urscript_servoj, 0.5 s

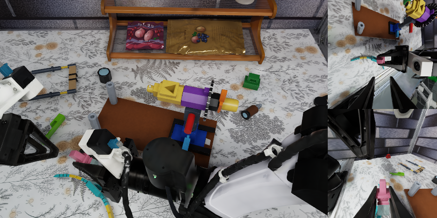R joints 66 107 40 60 -5 -2, 188 146 131, 33 94 -13, 94 -33 2, 25. L joints -7 59 60 -76 33 2, 171 194 200, 16 -56 -81, -28 -82 51, 34. Camera -30 4 590, 59 -2 -81, -2 -100 1
servoj([1.1472, 1.8754, 0.6974, 1.0552, -0.0957, -0.0307]) # right
rq_move(187) # right
servoj([-0.1172, 1.0215, 1.0495, -1.3316, 0.5740, 0.0329]) # left
rq_move(164) # left

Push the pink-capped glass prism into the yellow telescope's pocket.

servoj([1.1620, 1.9118, 0.6498, 1.2478, -0.1267, -0.0402]) # right
rq_move(255) # right
servoj([-0.1222, 1.0275, 1.0261, -1.3259, 0.5878, 0.0116]) # left
rq_move(166) # left
